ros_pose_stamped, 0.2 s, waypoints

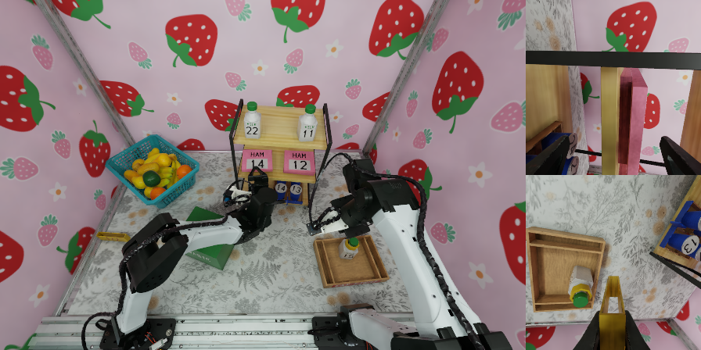R 240 -272 215, 26 9 -96, 91 30 27, 17. L 437 -37 178, 98 11 -13, 14 -1 99, 83. Camera -52 -59 791, 63 0 -77, -1 -100 0
right_pose: {position: {x: 0.2397, y: -0.2719, z: 0.2154}, orientation: {x: 0.581, y: 0.803, z: 0.111, w: 0.080}}
right_gripper: {position: 0.0170}
left_pose: {position: {x: 0.4373, y: -0.0367, z: 0.1783}, orientation: {x: 0.509, y: 0.555, z: 0.495, w: 0.433}}
left_gripper: {position: 0.0827}

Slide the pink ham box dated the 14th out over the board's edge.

right_gripper: {position: 0.0000}
left_pose: {position: {x: 0.4610, y: -0.0416, z: 0.1887}, orientation: {x: 0.508, y: 0.557, z: 0.484, w: 0.445}}
left_gripper: {position: 0.0835}
